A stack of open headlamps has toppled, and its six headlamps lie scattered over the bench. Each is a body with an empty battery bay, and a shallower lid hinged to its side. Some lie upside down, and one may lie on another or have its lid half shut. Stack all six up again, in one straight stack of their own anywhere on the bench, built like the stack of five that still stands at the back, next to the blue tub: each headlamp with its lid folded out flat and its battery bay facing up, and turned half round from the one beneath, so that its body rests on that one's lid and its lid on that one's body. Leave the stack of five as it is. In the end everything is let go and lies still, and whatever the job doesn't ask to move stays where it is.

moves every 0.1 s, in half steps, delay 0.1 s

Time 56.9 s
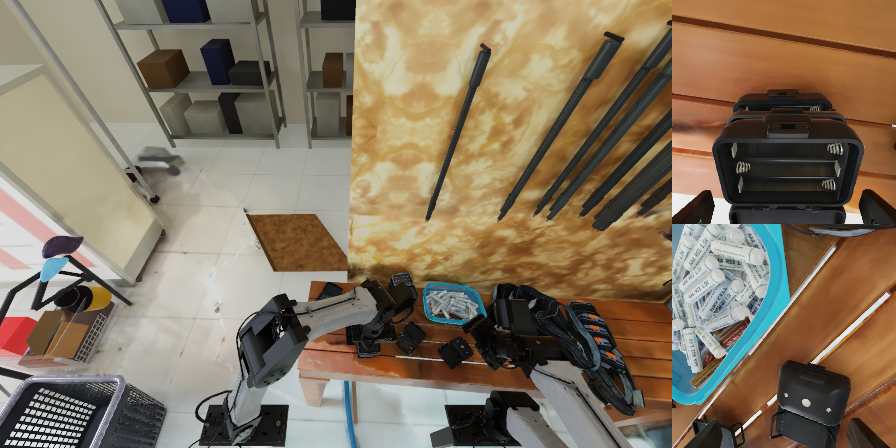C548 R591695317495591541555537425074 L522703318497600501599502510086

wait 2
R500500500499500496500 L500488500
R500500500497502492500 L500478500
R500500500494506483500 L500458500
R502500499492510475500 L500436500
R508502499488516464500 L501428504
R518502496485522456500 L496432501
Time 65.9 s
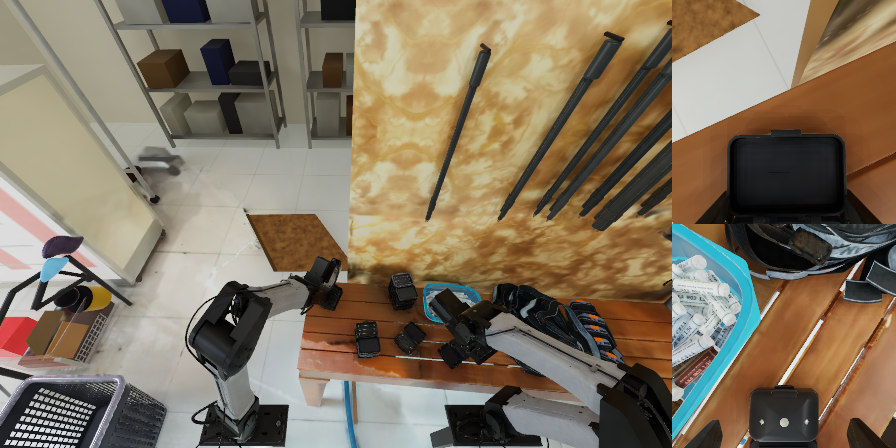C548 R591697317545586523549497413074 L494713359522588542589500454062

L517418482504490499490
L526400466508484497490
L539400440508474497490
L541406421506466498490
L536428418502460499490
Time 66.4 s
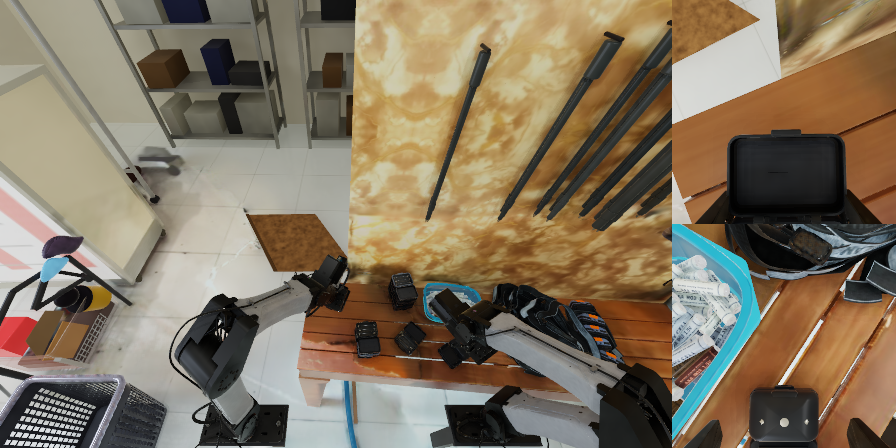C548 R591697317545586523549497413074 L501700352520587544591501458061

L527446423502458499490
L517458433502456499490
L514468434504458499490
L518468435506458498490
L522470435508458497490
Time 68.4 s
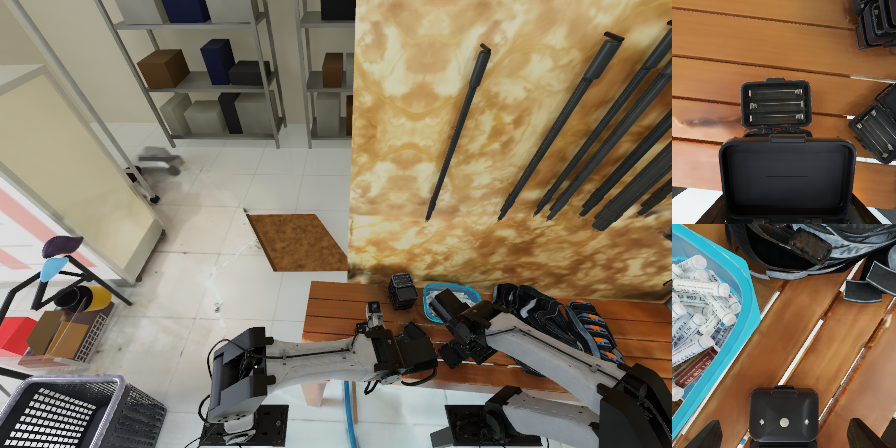C548 R591697317545586523549497413074 L524688311498587550600498507061

L493492492505492509490
L488492496505494509490
L484492501505496509490
L483492506505496509490
L484492508504498507490
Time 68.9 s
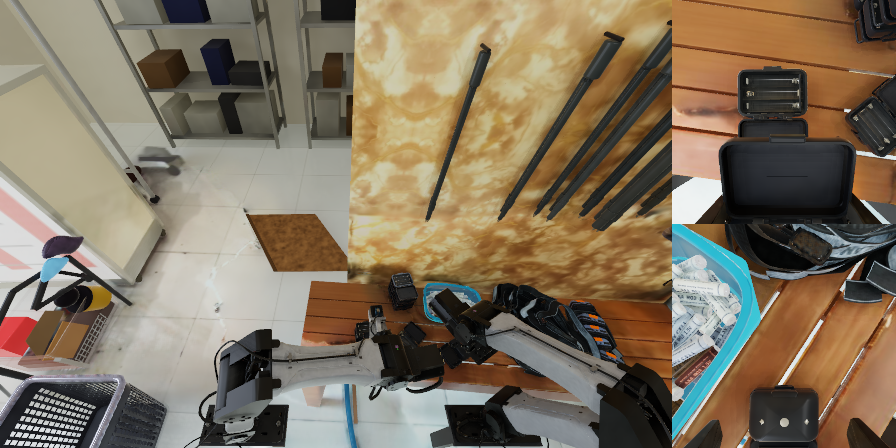C548 R591697317545586523549497413074 L525688309497587550600498509061

L485492507504498507490
L485494507504498507490
L487494506504498507490
L491496505504498505490
L495498504
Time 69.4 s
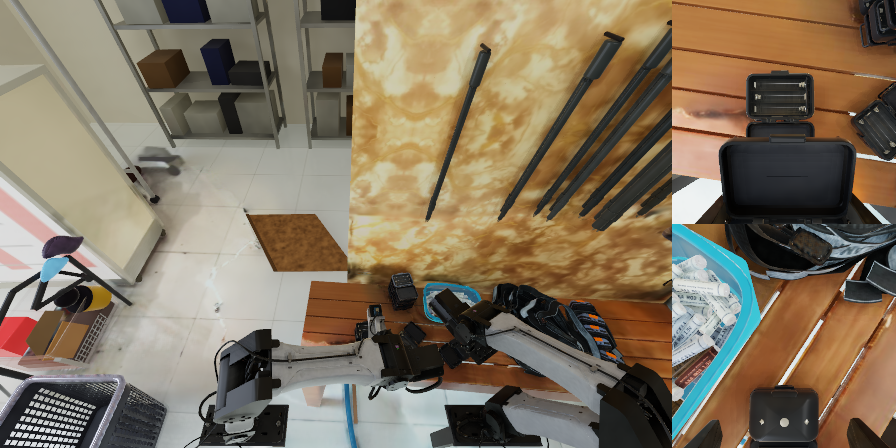C548 R591697317545586523549497413074 L524687309494586551599500510061

L496500501
hold
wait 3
L501504508494500500490
L499504515489500498490
L498510532474502498490
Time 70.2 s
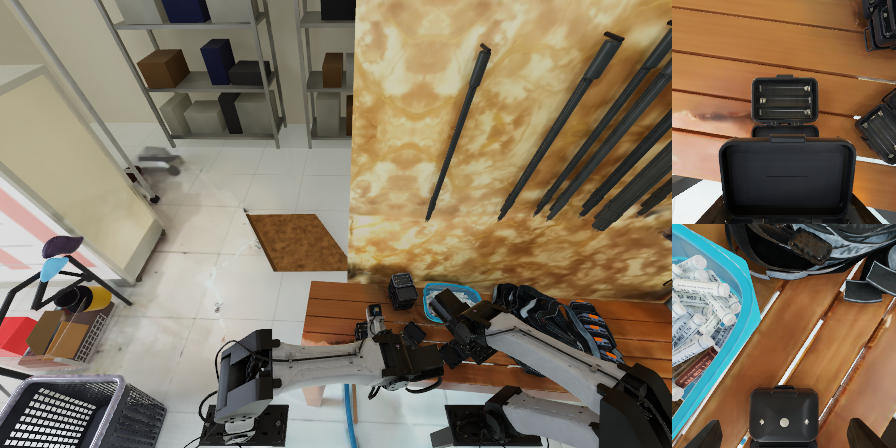C548 R591697317545586523549497413074 L523687310493585552599502511061

L495516548459502497490
L501522552452504495490
L503528539452506495490
L505526515459512497490
L507530496468512498490
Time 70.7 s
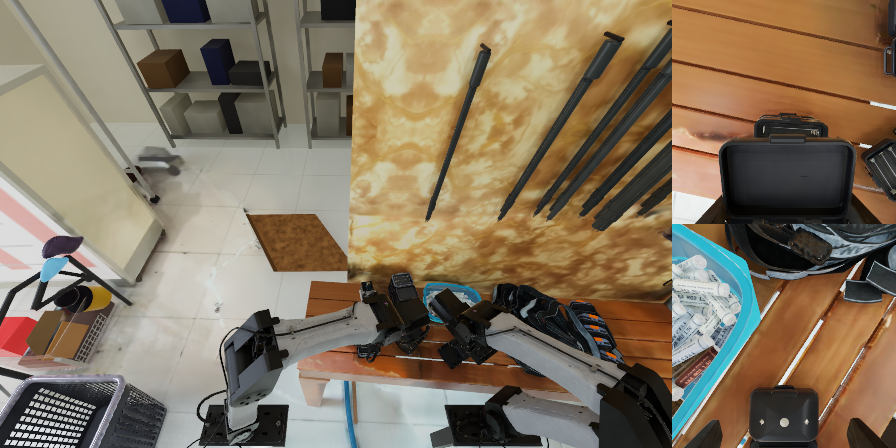C548 R591697317545586523549497413074 L521689322492593535599503516061

L506530487478512497490
L506530487482510496490
L506528492486506496490
L503532495489504498490
L500536494491504497490
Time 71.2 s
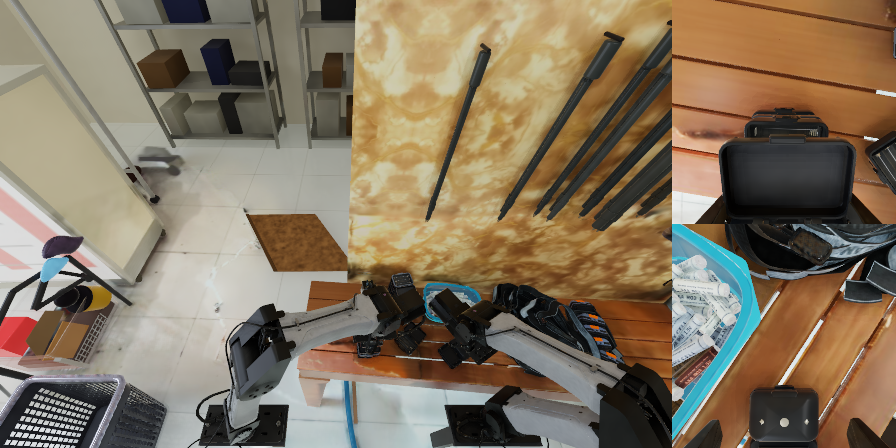C548 R591697317545586523549497413074 L522692321493596526599503512061

L500536494491504497490
L500530494492504496490
L505522496494504496490
L503522495494504496490
L503518495492502496490
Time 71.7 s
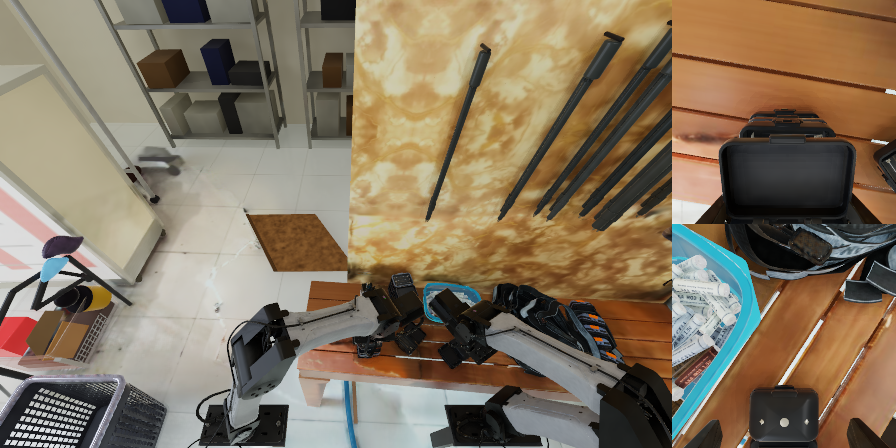C548 R591697317545586523549497413074 L522696321493597525599504512061

L500518494493502498490
L500514494493502498490
L500514494493502498490
L500512494493502498490
L501512496493502498490
L501512496493502498490
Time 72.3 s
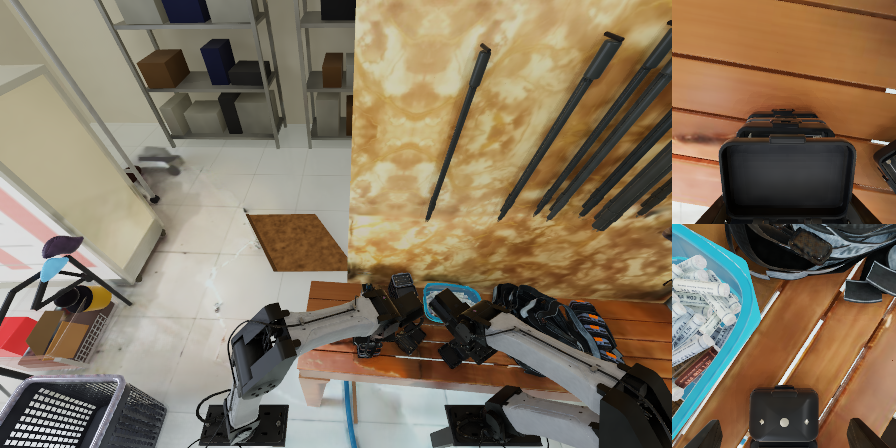C548 R591697317545586523549497413074 L522697321494597525599503512061

L499510496
L499506496
hold
hold
hold
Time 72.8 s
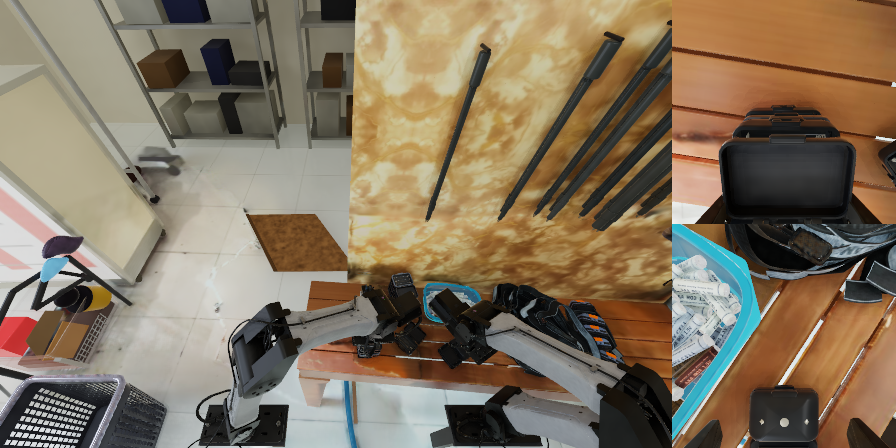C548 R591697317545586523549497413074 L522698320495597522599503511061

hold
hold
L501498502502500499526
L500498500502500499526
L500498500502500499519
hold
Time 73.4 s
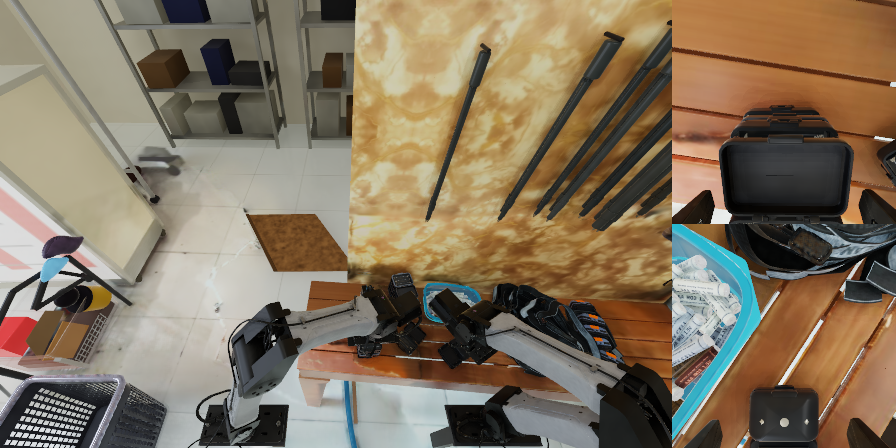C548 R591697317545586523549497413074 L522699320495597522599503511086

hold
L501496502
R497512499 L501486502
R496522499500502500500 L501478502
R495546497 L501456502
R494568496500504500500 L501436502
R494572496 L503426503
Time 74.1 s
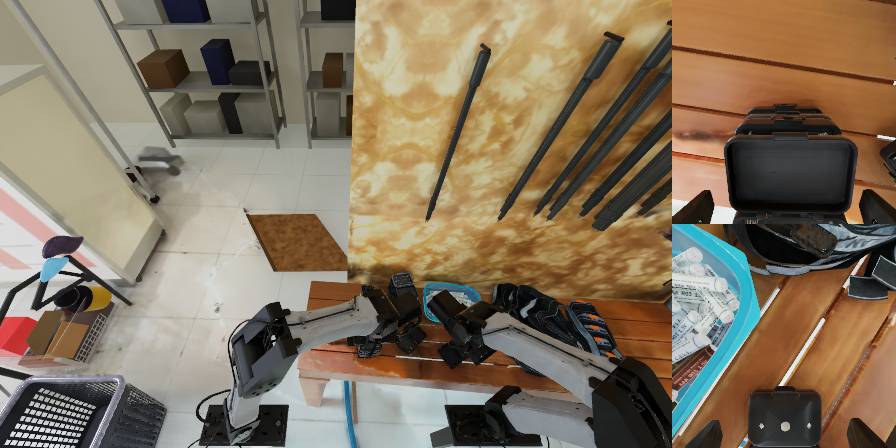C548 R591701317546586521549495413074 L522697320494598521599504511086

R492566503506504504500 L498428501
R491546510508504506500 L489440498500498494500
R491532510508502506500 L485448499500496487500
R492518507508502504500 L481448500498492475500
R496512501506502504500 L478450499497488465500
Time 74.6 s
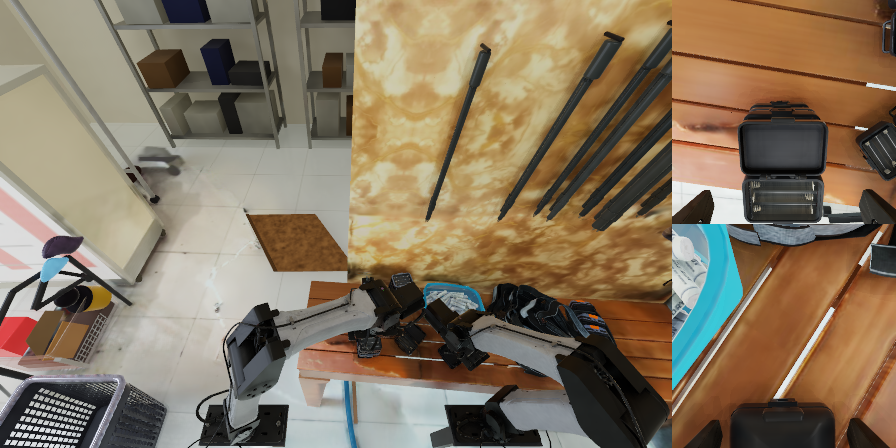C548 R591710317546586521549495413074 L522688321497597522599500512086

R499508498 L481450500495486455500
R501508496 L490446501495484447500
R500506494 L497442503495484442500
R502506493 L501442504495484441500
R500504494 L503442503495484441500
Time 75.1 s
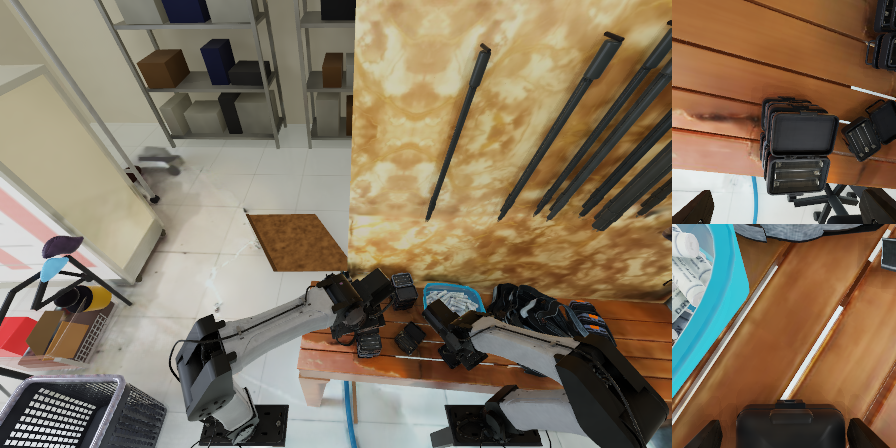C548 R590711317545586522548497413074 L515680321518596521595478522086

L505442503494484439500
L513452502497490453500
L515454501498490456500
L516456503499492458500
L508458504497490459500
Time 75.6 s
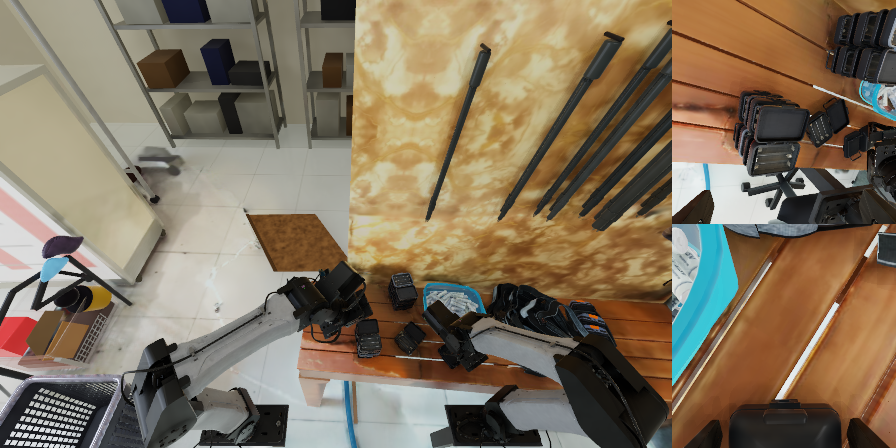C548 R590712317545586522548497412074 L513673322540589521584455531086

L510460505499494466500
L514458504500496468500
L515464501499496471500
L509464503499494471500
L508462504501494470500
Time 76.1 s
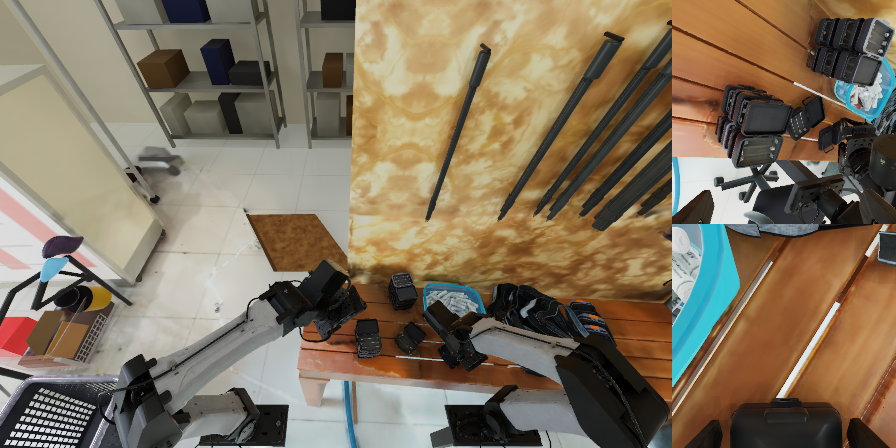C548 R590712317545586522548498412074 L511669323551583523575444536086

L508462504501496472500
L509464503502498474500
L512468504501498478500
L513472502502500482500
L515476501501500485500
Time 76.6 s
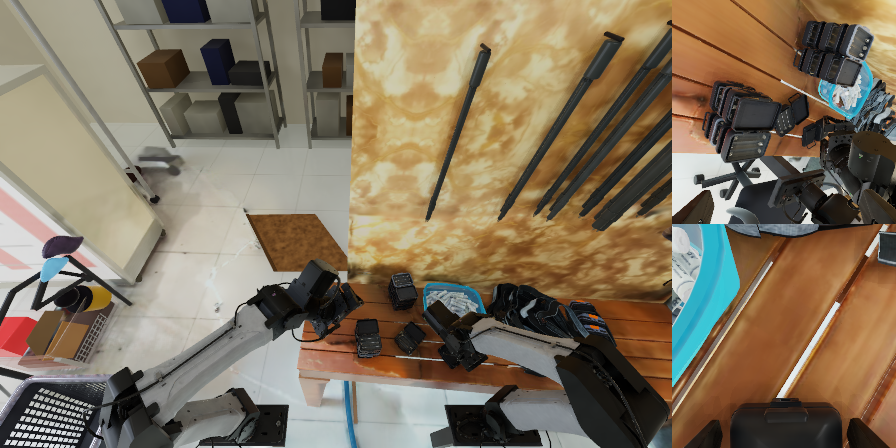C548 R590712317545587522548498412074 L510666323558578524568438539086

L513478502502502487500
L513478502502502489500
L511478502502502489500
L509480501503500491500
L507484502502500493500
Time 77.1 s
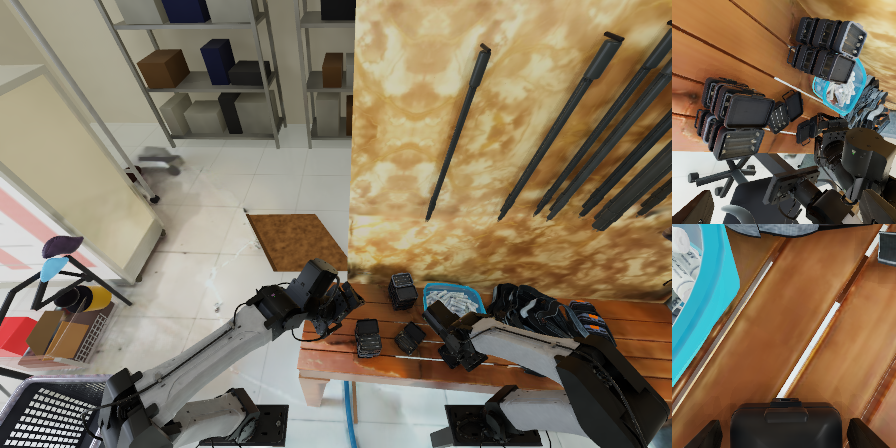C548 R590712317545587522548498412074 L511665323560576524566436539086

L505490503
L503498501
hold
hold
hold
R500500500499500498478
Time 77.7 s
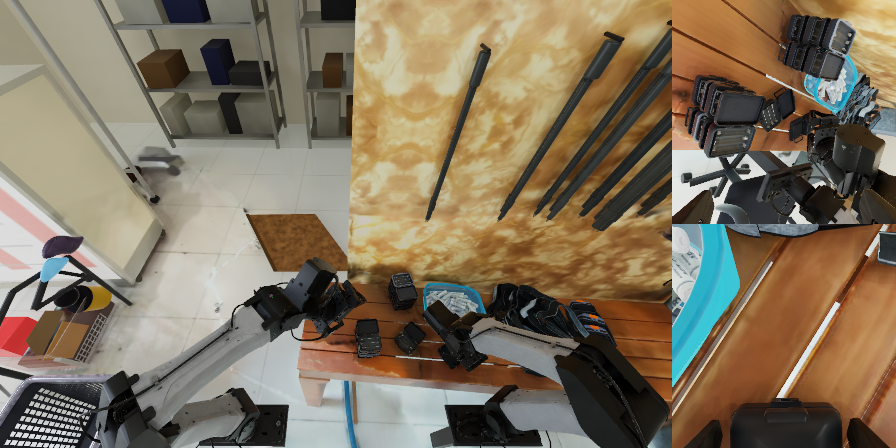C548 R590712317545587522548498412074 L512663323563574524564434539086

R500500500499500498478
R500500500499500498488
R503500501499502498491
R503500501499502498491
R503500501499502498491
R503490501 L501500502501500497500
R503482501 L502500499502500493500
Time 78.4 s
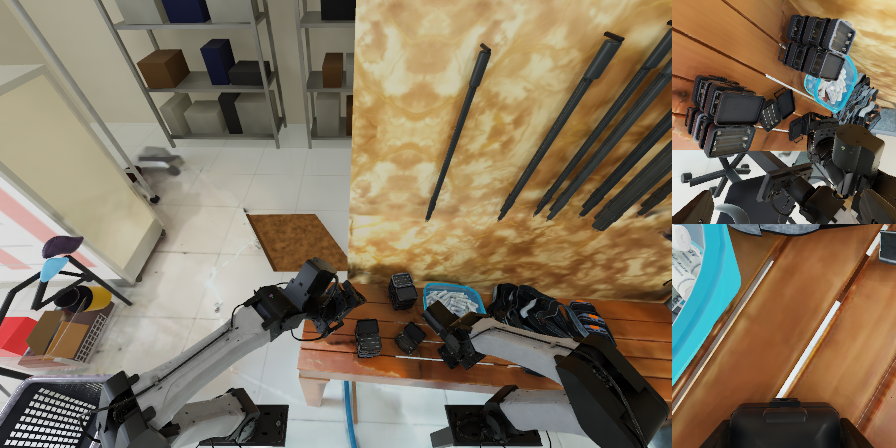C548 R590712317545586522548498412061 L512663323563574524564434539086

R501464502500500500490 L502498499505502484500
R496448506503498503490 L502500493506504475500
R482438508506494513490 L502496489509506463500
R471440508506490519490 L509488489512508454500
R456450507507482527490 L515480489514508449500
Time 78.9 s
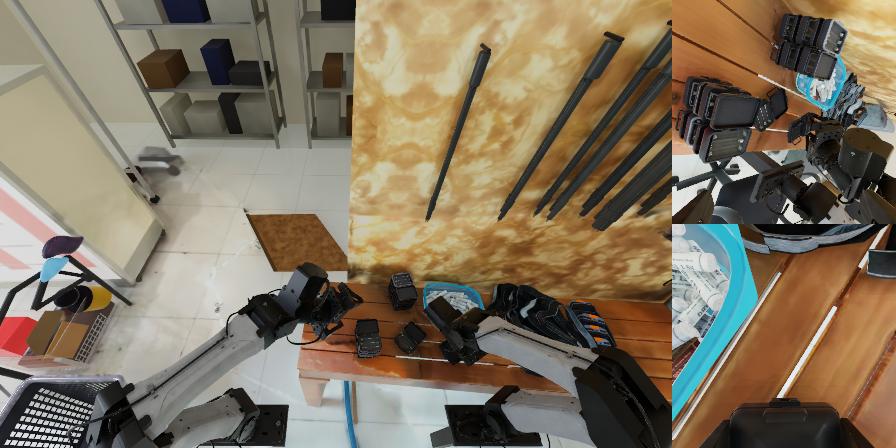C548 R589705318543587524548501412061 L511665323570567526556426538086

R441458507507476533490 L520474489516510446500
R430462511510472541490 L520470491517510444500
R421460516511470545490 L518464492518510441500
R416458520514470548490 L518462490520510440500
R410454526517468549490 L518456490522512440500
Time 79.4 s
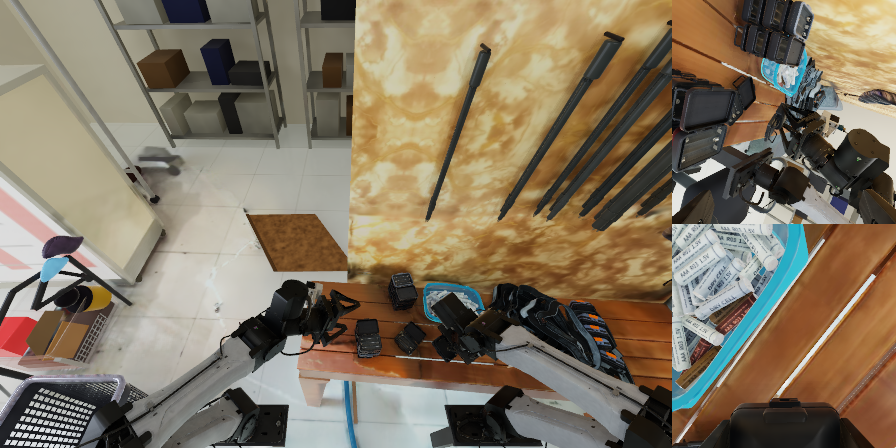C548 R580697318521592533556516418061 L512666322586543527534412533086

R407452529520468552490 L516452490521510444500
R401448533522466554490 L514450491523510448500
R400444536523466556490 L511454490519508458500
R400442536525466555490 L508460491516508467500
R400438536526468557490 L504462492513506477500
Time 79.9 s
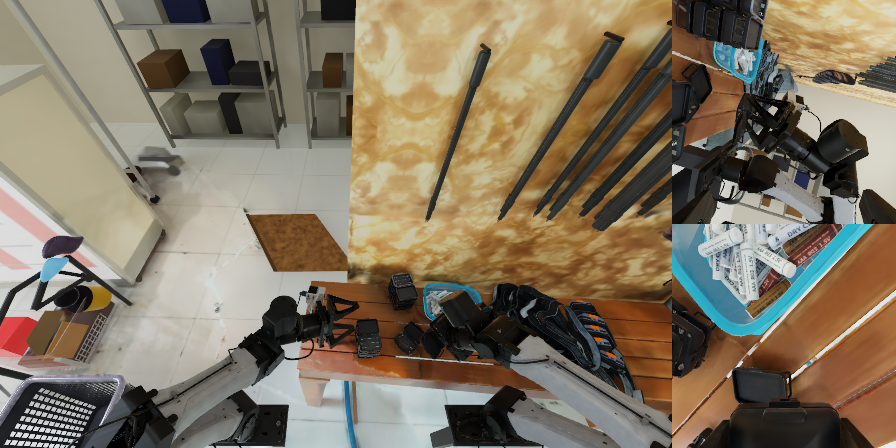C548 R567691319490591539560537429061 L514664321595517526510404527086

R402436535527468556490 L502470493511504484500
R404436535527468556490 L499482490508504491500
R406438534527468556490 L499494490504502494500
R405436532528468558490 L499502490
R406430534531468559490 L499502492
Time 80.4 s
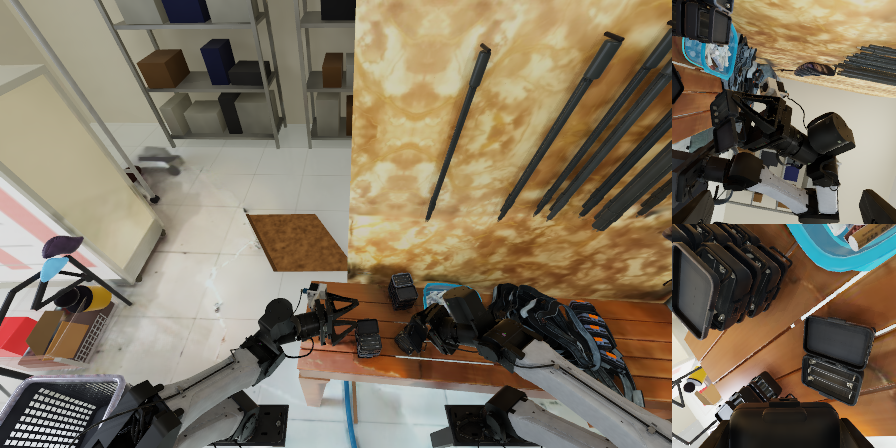C548 R553684322459581542556559442061 L514659320596509526503402522086

R404424535533468559490 L500498494
R404420535533468561490 L501496496
R405418532533468561490
R407414531534468562490
R407408529534468564490
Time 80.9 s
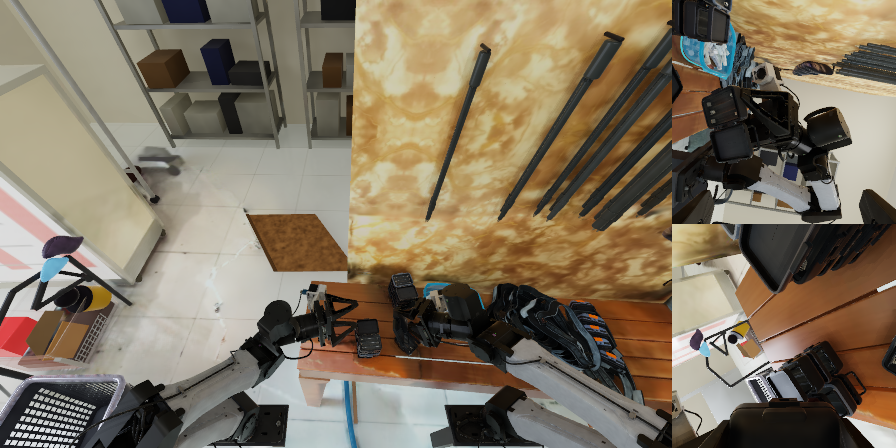C548 R540679324433562540545577454061 L514659320596507526502402521086

R408402529537468566490
R431408521532476552490
R439406519534478550490
R441406514535478547490
R442416509532476546490
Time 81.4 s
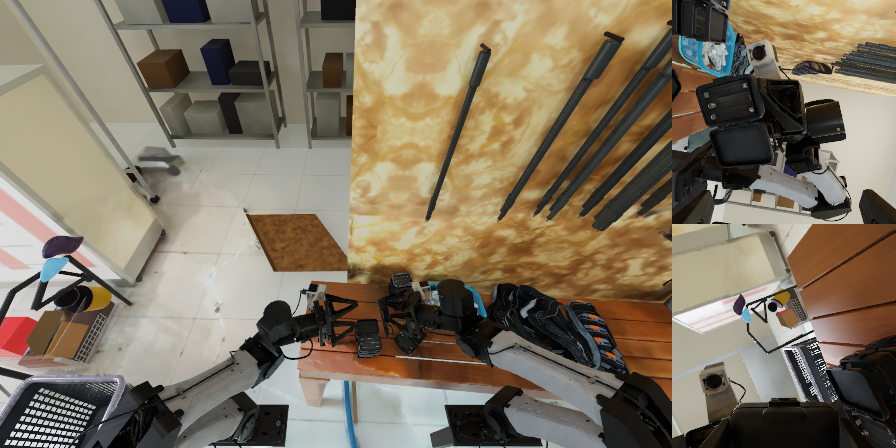C548 R529673329416540536527589464061 L514659320596507526502402521086

R456428502527480537490
R462424500529482535490
R466426499528484533490
R467434496527484529490
R472438497524484528490
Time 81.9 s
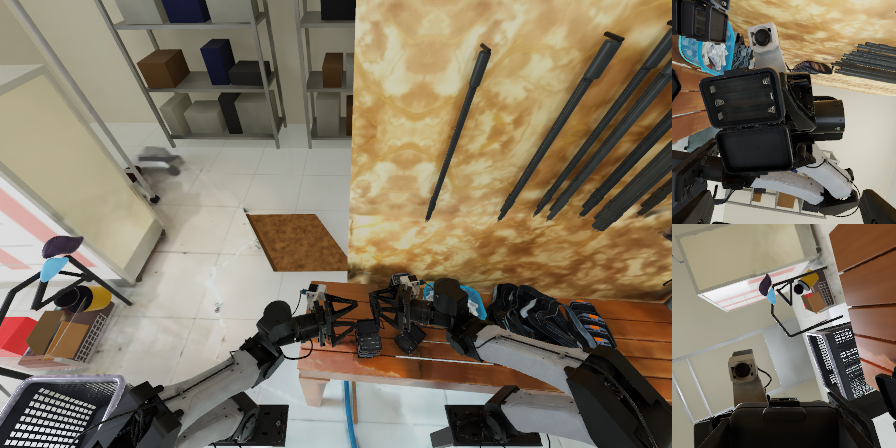C548 R523669330409527532517594469061 L514659320596507526502402521086

R473438496526484527490
R479442494525486523490
R479442494525488523490
R478438493525488523490
R481442494524488521490
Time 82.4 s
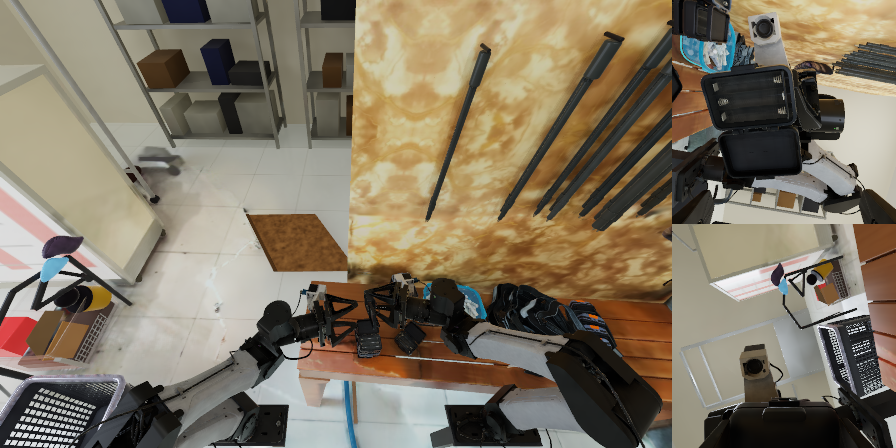C548 R520667331406518529510596472061 L514659320596507526502402521086

R487448494523490518490
R492448494522490516490
R492450494522492514490
R492454494520492514490
R494454494519492513490
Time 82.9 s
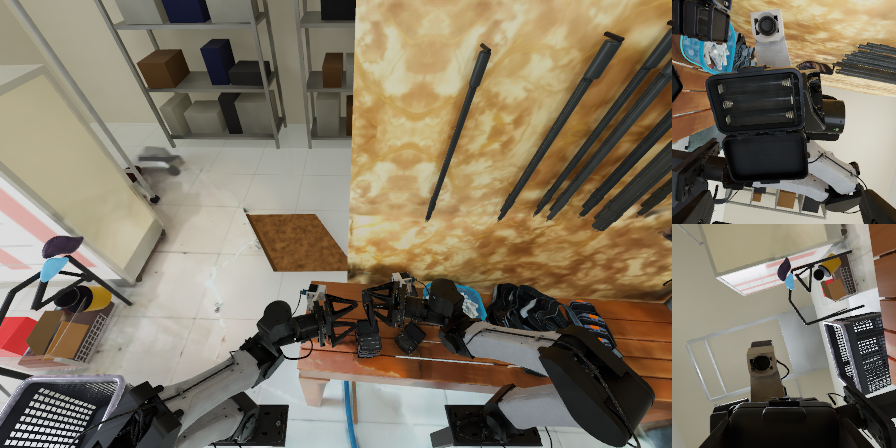C548 R519665331405515528508596474061 L514659320596507526502402521086

R494458496518494511490
R495464497516496509490
R497470499513498508490
R498478501510498505490
R498486501505500503490
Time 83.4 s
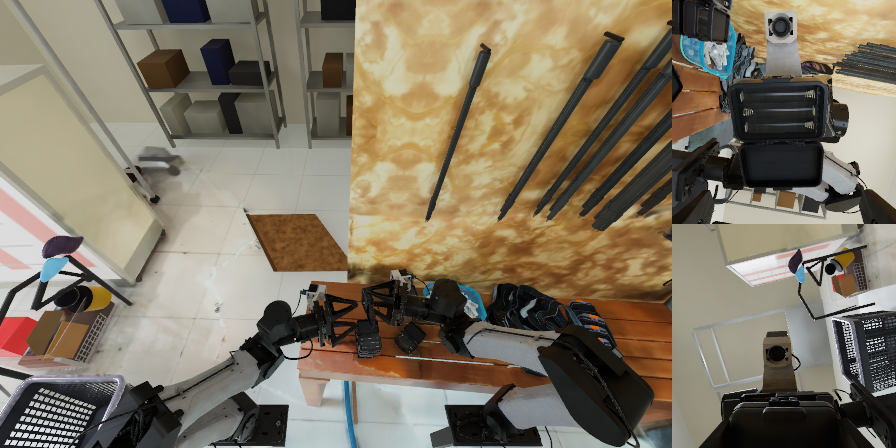C548 R518662330404509526504598480061 L514659320596507526502402521086

R499494503
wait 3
L508500504
L515500506499502498500
L528500509
L536496513
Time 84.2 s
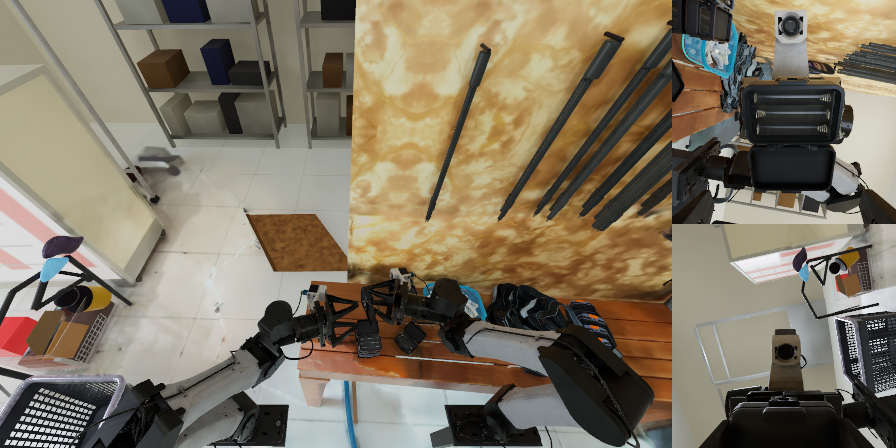C548 R518660330404507525503598482061 L515660320596509525503403522086

L537482517502502493500
L530470519506498492500
L525468519506498492500
L524470515506498492500
L525476517504496492500
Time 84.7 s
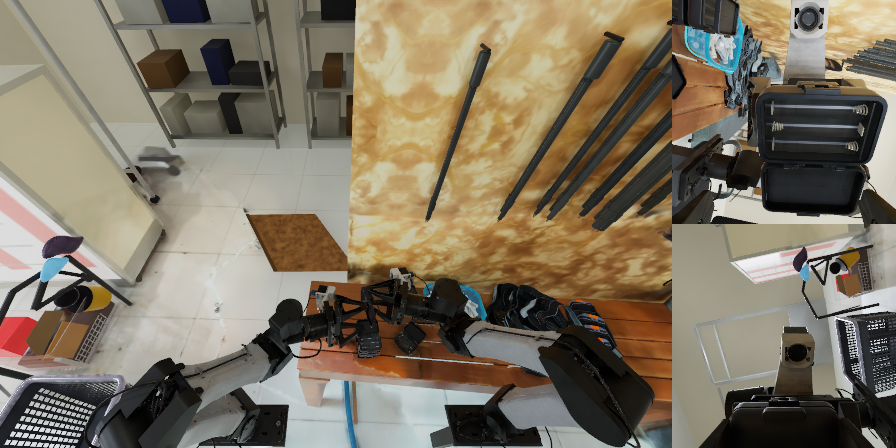C548 R518660330404507525503598482061 L520662320597510522504403524086

L525478517504496494500
L522478516504496494500
L524476515504498494500
R499502496 L525478511503500495500
R497504492 L524480509
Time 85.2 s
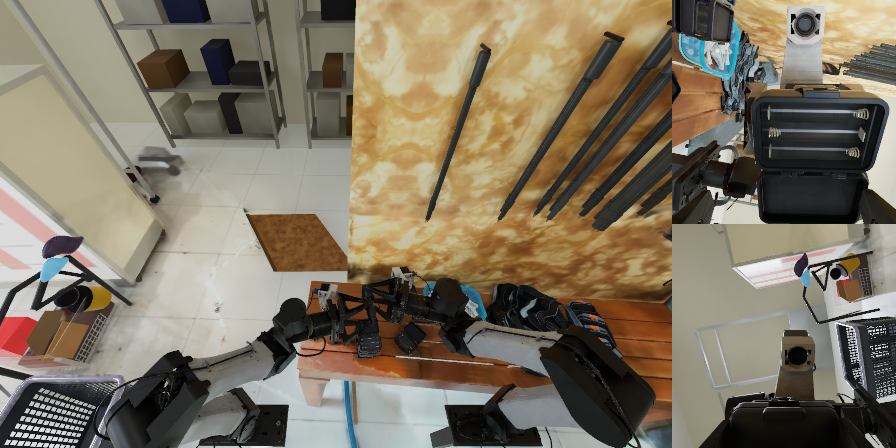C548 R519660331404507528502598483061 L521662322597509525503403523086

R494504489499494498490 L521480506
R494504487499492498490 L520480504
R493506485497492499490 L518480504
R491506486499492498490 L518482504
R491506486500492500490 L518480504
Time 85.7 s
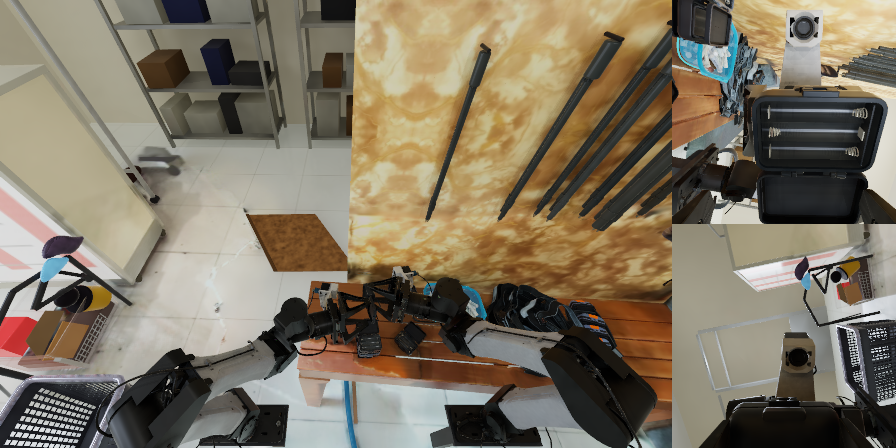C548 R519660332405507529502598483061 L522662322596508525502403523086

R491506486499492498490 L518480504
R491506486499492498490 L518480504
R491506486500492500490 L511480502
R491506486500492500490 L504480501
R491506486499492498490 L502480499
R491506486499492498490 L495480497
R494506487500492500490 L491480497
R494508489497494499490 L487482494503504495500
R499508496 L485488494
R507508508 L489498498
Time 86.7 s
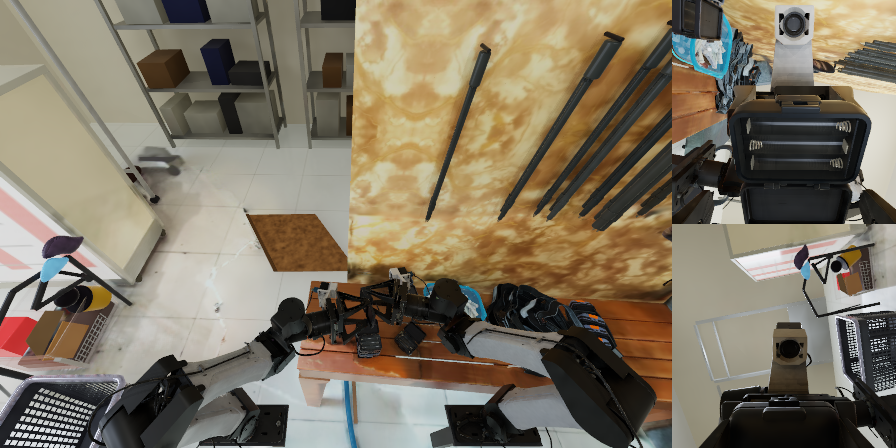C548 R517659329403507524503599483061 L521659321597507524502402522086

R508508510 L494500500
R508508510 L496498501
R505506509 L497496503
R504506507 L497496503
R504504507 L497498503
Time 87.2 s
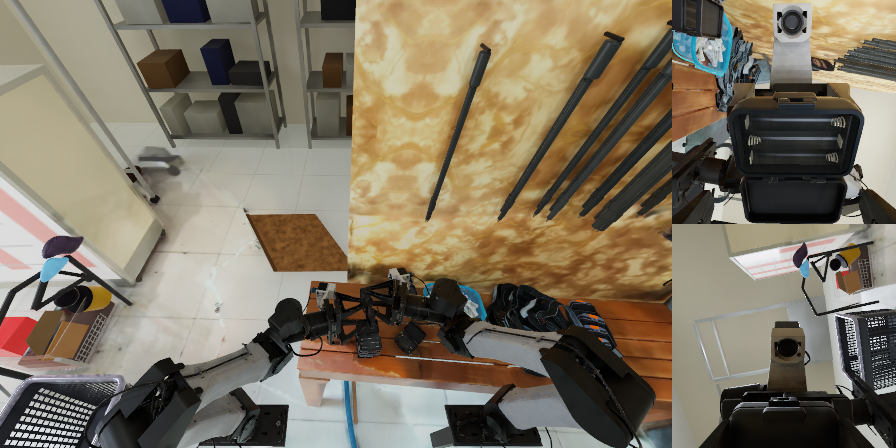C548 R517660329403507524503598483061 L520659321597507523501402521086

R504504505 L499498503
R503502503
hold
hold
hold
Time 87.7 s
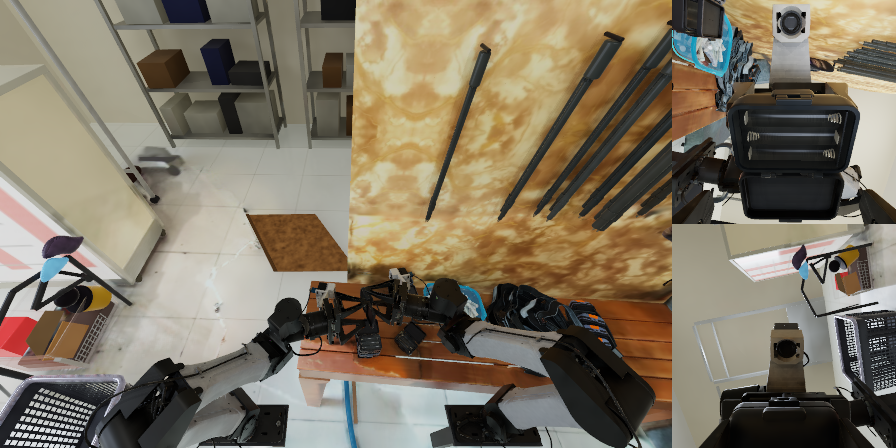C548 R518660329403508524503598482061 L519659321597507524501403522086

hold
hold
hold
L503498501
L505498503
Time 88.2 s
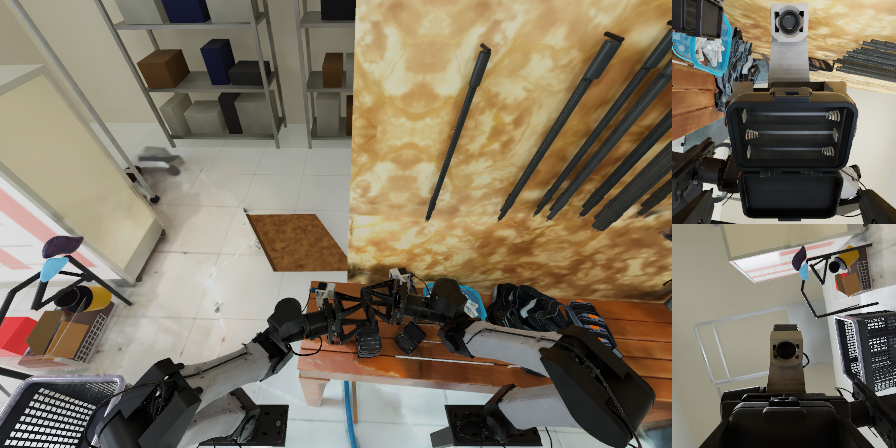C548 R518660329403508525503598482061 L519659321597506524501402522086

L509498503
L516498505
L516498505
L520494508
L523486507
L522484507
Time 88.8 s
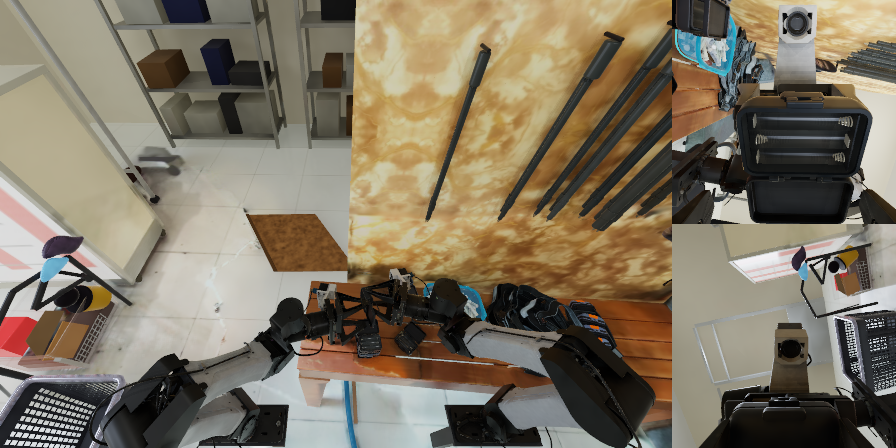C548 R518660329403508525503598482061 L521661321597508523502403523086

L520484508
L516486509
L515486508
L513488506
L510488505
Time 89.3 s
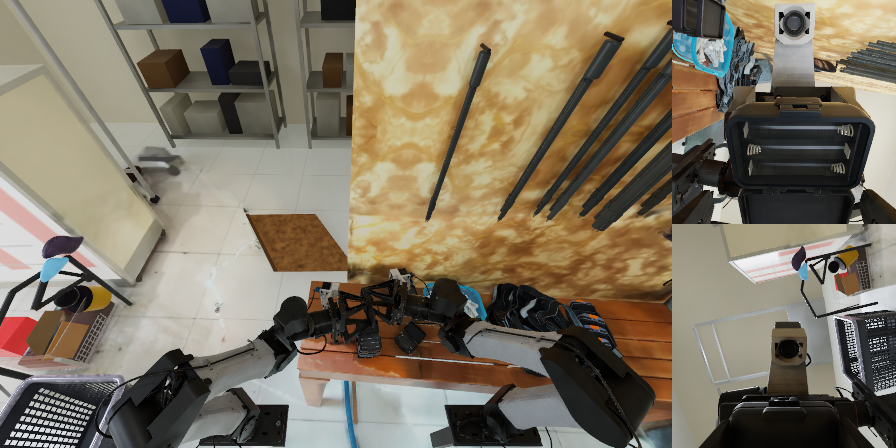C548 R518660329403508525503598482061 L522660322597507523502403523086

L510488505
L510488505
L509490503
L505496503
hold
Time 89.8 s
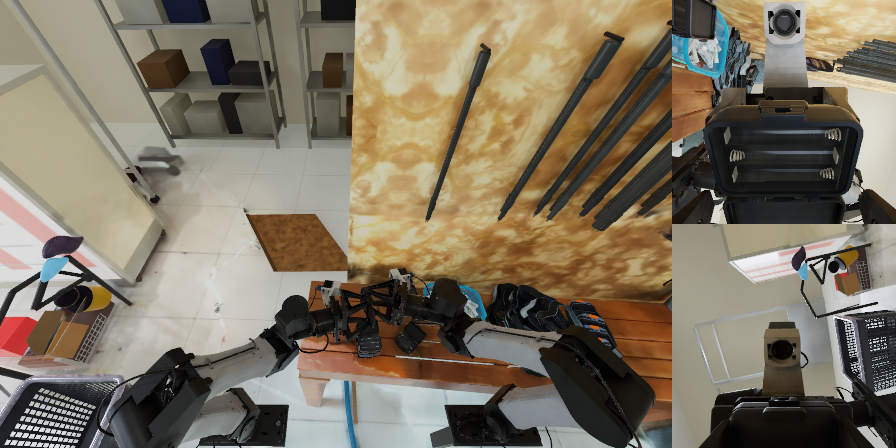C548 R518660329403508525503598482061 L523659322597506523501402522086

hold
hold
hold
L500498500500500500465
L500498500500500500465
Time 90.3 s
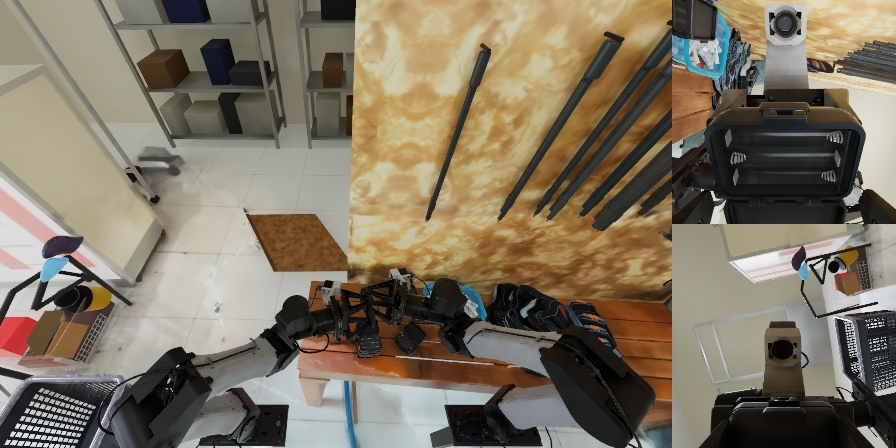C548 R518660329403508525503598482061 L523659322597506524501402522079

L500498500500500500480
L500498500500500500491
L500496500500500500491
L500496500500500500491
R500500500502500499527
R500502500502500499527
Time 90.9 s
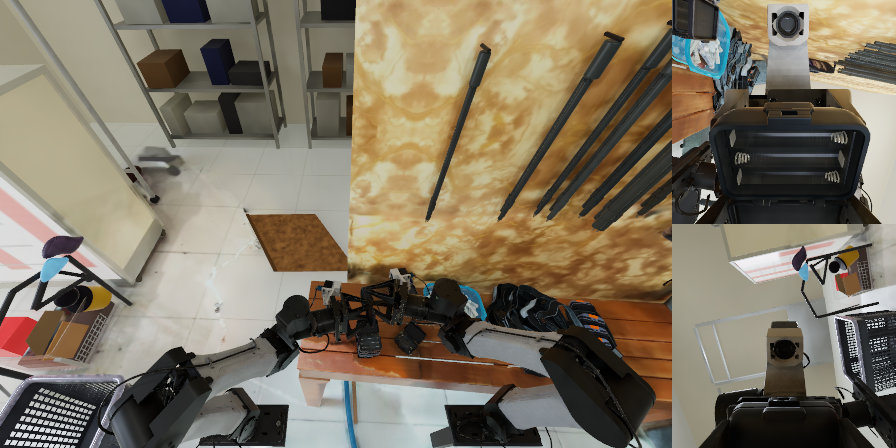C548 R518660329403508525503598482064 L524659323597507524501403522061

R500500500502500499518
hold
hold
hold
R507502502 L492498496
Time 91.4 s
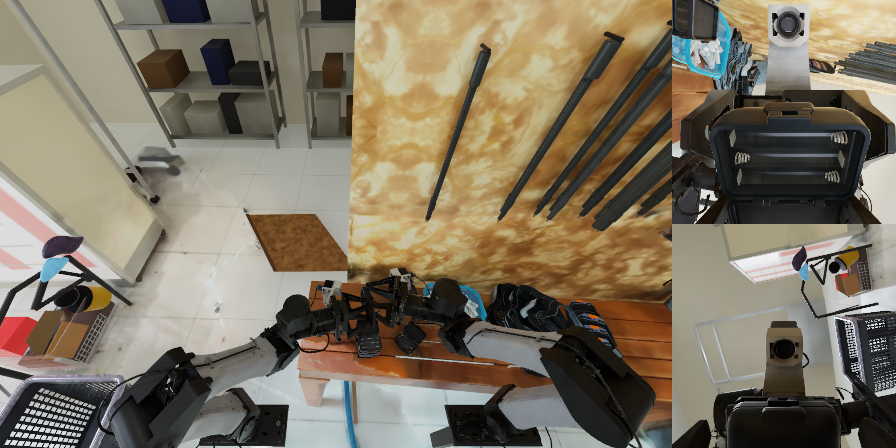C548 R518660329403508525503598482086 L524659323597507524501403523061

R516502503 L488500496
R525502506 L483504493500500506490
R532502506 L480514490498502513490
R533500504 L482526489496504527490
R533502504498500501500 L489536491498506537490
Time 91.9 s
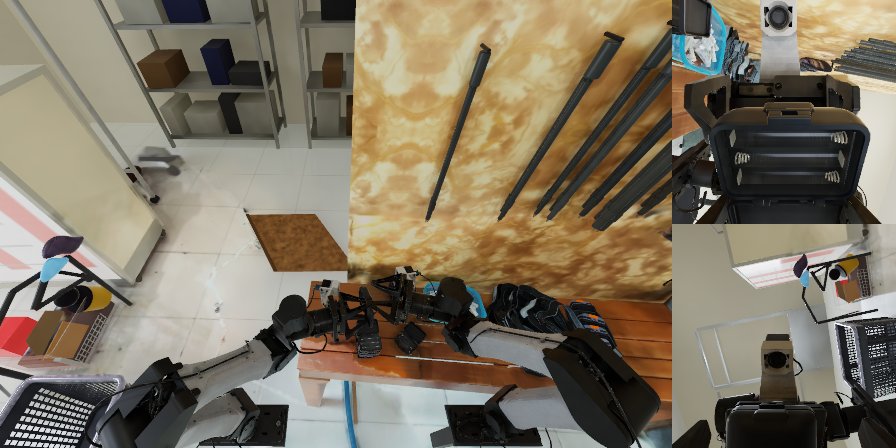C548 R522660332404507528503598483086 L522657321597508524502402522061

R548502505498508501500 L497542491495510548490
R563504510498516501500 L501550489495510554490
R578502518498522501500 L499558484493510555490
R581502521498524501500 L496564482493510553490
R579504520496524499500 L494564481492510551490
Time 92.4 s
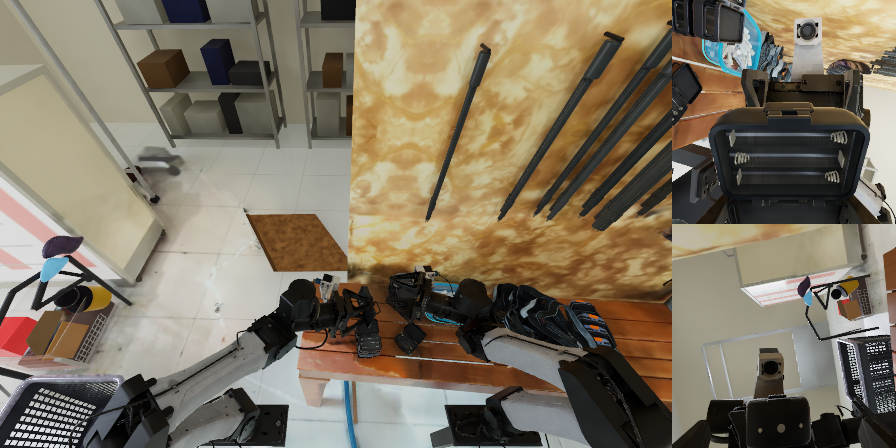C548 R535660335408506539500599484086 L523658321593530521525406522061

R579506520496524499500 L493558485493508549490
R579508520496524499500 L494558487493508549490
R581510521496524499500 L494558487495508548490
R580510519494524500500 L494556487495508548490
R579508520496524499500 L494554487495508546490
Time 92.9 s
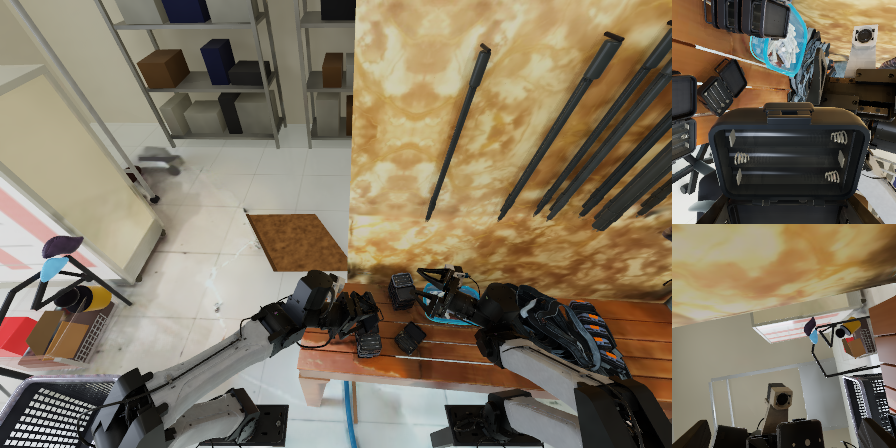C548 R552659341419506558496599484086 L523663319584552516548415522061

R579508520496522499500 L492552488495508546490
R579510520496522501500 L490552489495506546490
R579510520494524502500 L487552487495506546490
R576508519496524501500 L487550487495506546490
R574504519496522501500 L487550487494508551490
